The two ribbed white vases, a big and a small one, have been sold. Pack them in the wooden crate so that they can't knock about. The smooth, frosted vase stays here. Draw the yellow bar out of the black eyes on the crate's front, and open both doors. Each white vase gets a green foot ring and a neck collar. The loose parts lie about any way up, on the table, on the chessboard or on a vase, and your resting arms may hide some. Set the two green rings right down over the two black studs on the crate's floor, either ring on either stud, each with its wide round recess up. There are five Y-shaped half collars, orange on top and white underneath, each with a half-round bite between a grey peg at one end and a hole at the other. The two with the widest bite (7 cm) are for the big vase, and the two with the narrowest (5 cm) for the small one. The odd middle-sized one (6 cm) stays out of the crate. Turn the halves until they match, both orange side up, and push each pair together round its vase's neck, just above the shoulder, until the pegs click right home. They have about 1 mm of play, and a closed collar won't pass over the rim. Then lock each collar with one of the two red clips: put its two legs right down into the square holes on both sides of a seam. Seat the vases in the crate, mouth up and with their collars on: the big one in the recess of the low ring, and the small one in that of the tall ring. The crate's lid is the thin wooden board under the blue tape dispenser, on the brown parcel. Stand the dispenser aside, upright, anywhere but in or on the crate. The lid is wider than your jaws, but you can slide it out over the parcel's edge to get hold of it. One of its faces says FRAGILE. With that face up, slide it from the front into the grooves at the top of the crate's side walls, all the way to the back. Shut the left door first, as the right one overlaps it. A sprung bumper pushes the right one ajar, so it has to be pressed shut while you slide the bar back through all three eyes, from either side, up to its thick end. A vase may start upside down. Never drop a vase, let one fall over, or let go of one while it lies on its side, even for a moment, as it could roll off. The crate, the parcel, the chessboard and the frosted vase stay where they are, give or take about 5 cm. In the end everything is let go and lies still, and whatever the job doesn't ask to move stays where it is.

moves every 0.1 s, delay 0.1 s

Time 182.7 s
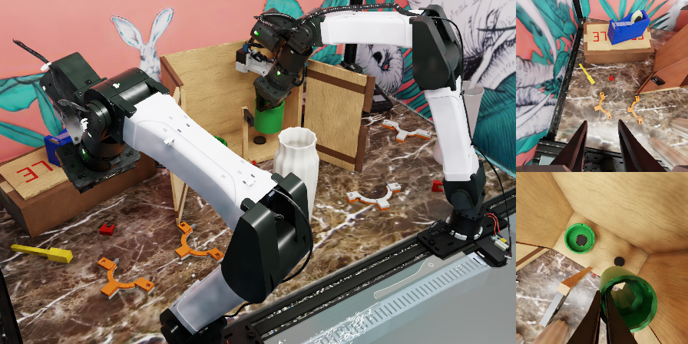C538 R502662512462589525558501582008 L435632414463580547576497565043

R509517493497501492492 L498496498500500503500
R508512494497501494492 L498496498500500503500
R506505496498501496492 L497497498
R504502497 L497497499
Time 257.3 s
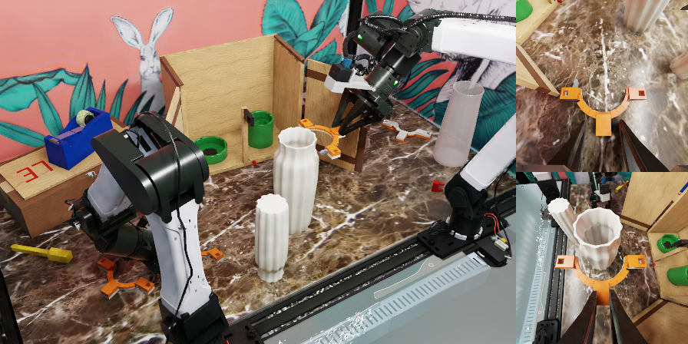C538 R541646467437571470458501591019 L463695433552571548569499427047

L499502499
L500502499
hold
hold
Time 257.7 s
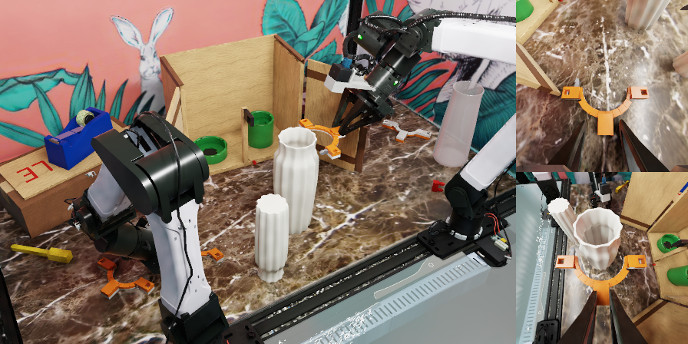C538 R541646467437571470457501591019 L463696433551571549569500427047

L500501498
L501501498
hold
hold
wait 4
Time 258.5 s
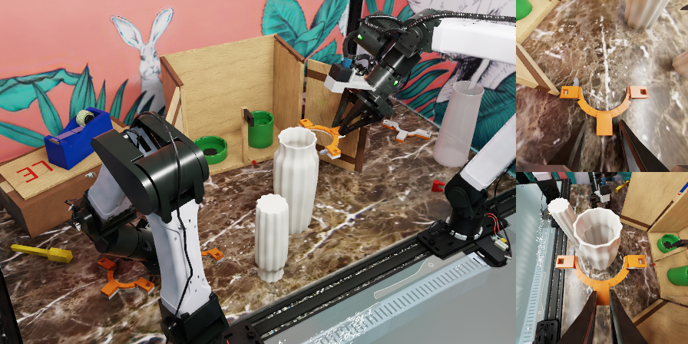C538 R541646467437571470457501591019 L463696433551571548569500427047

hold
hold
L500500499499500499462
L502500498499500499462
L502490498499500499479
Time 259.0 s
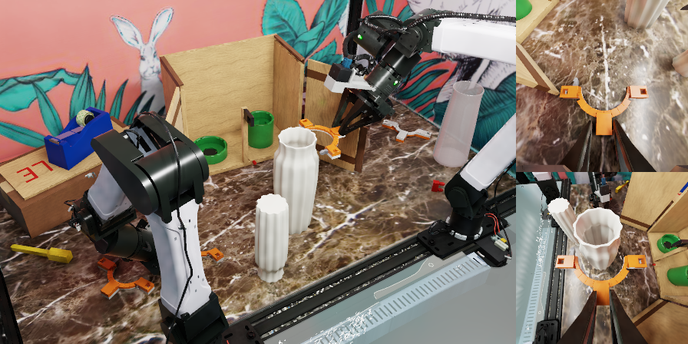C538 R541646467437571470457501591019 L463696432551571548569500427025

L502481499498500498491
L501470499499500499491
L498462503501500500491
L497463504502500501490
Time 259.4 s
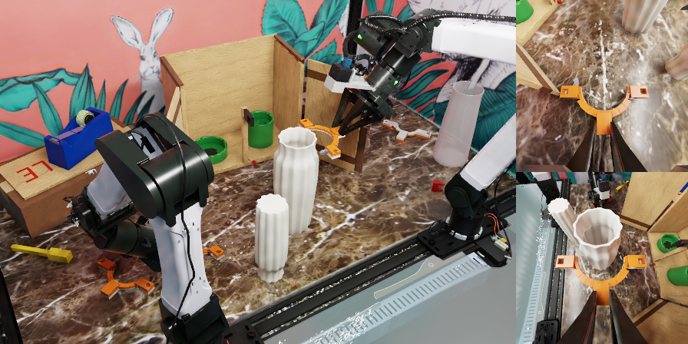C538 R541646467437571470457501591019 L463692432551571548569499427019

L498467503502500501490
L501481500500500499490
L502491499
L503499499499500498490
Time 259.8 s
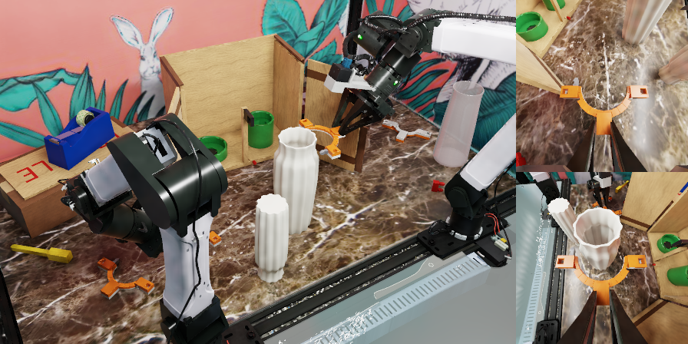C538 R541646467437571470457501591019 L462685433550571549569502427019

L502501500
hold
hold
hold
hold
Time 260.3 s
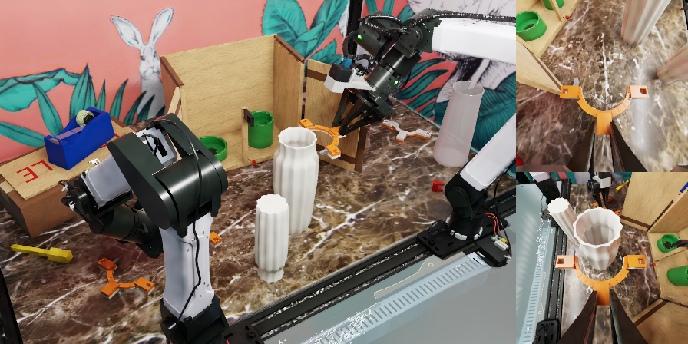C538 R541646467437571470457501591019 L463685433550571549569501427019

L508488503499499497490
L514476506498499495490
L520467508499499494490
L523460511500499495490
L526457512501500496490
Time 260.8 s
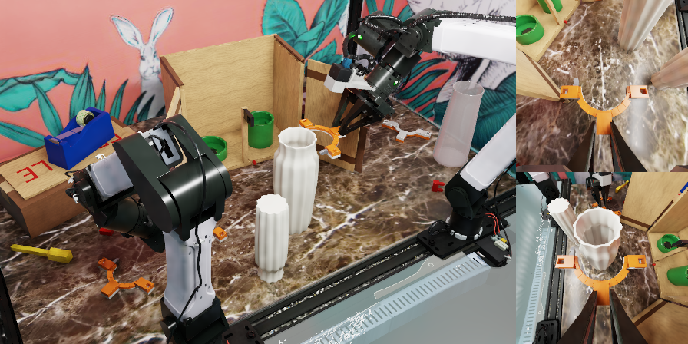C538 R541646467437571470457501591019 L467680434552571547568499427019

L530455513502501496490
L530455514502502496490
L531457514502503497490
L532458513501504499490
